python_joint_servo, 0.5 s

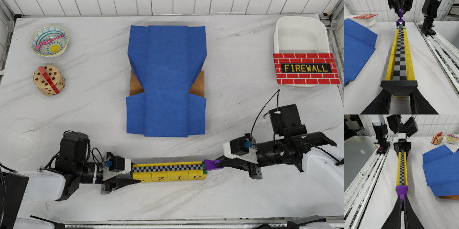R joints 11 75 36 -37 -62 -73, 185 -118 111, -5 89 -46, 100 5 -2, 7. L joints -14 88 12 23 62 51, 173 105 29, 4 -93 -38, -100 -4 0, 35. Camera -7 6 846, 40 0 -91, -1 -100 0
right.servo_j([0.192, 1.303, 0.623, -0.637, -1.077, -1.266])
right.gripper.move(0.007)
left.servo_j([-0.249, 1.540, 0.208, 0.400, 1.085, 0.883])
left.gripper.move(0.035)

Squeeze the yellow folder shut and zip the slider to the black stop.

right.servo_j([0.254, 1.275, 0.589, -0.528, -1.040, -1.149])
right.gripper.move(0.000)
left.gripper.move(0.000)
